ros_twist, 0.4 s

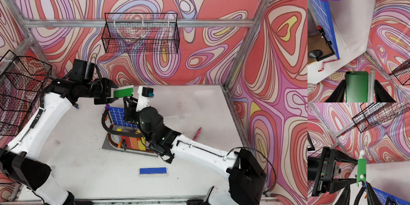R 333 38 344, 86 51 -1, 43 -74 -51, 22. L 394 101 318, 50 -53 -68, 81 0 59, 43. Camera -120 -59 872, 64 -1 -77, -1 -100 0

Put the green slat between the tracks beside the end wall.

right_twist: {linear: {x: 0.003, y: 0.001, z: 0.004}, angular: {x: 0.03, y: 0.01, z: -0.01}}
right_gripper: {position: 0.023}
left_twist: {linear: {x: 0.001, y: 0.000, z: -0.001}, angular: {x: 0.00, y: -0.01, z: 0.00}}
left_gripper: {position: 0.000}
